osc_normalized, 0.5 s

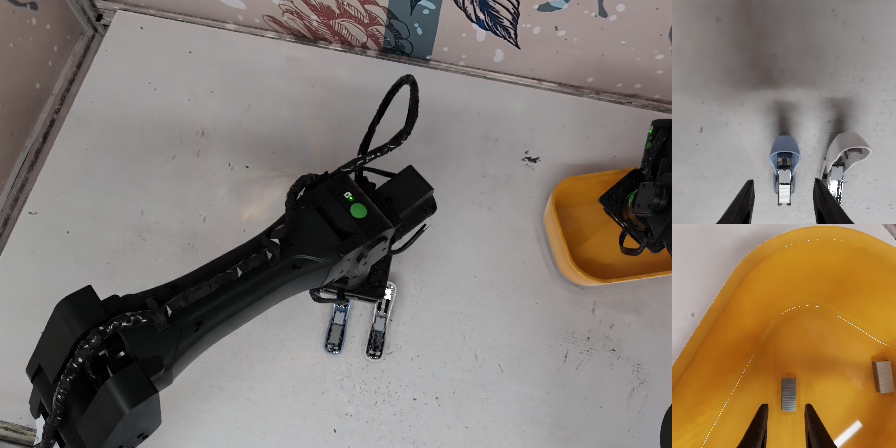R 535 -375 38, 36 -32 -88, -65 -76 1, 28. L 336 27 73, 3 0 -100, -2 -100 0, 44. Camera 157 5 760, 35 7 -93, 21 -98 0

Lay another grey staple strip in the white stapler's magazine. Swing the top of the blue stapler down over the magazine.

[0.003, -0.003, -0.045, 0.011, 0.000, -0.011, 0.40, -0.025, -0.010, -0.146, 0.006, 0.115, -0.009, 0.09]
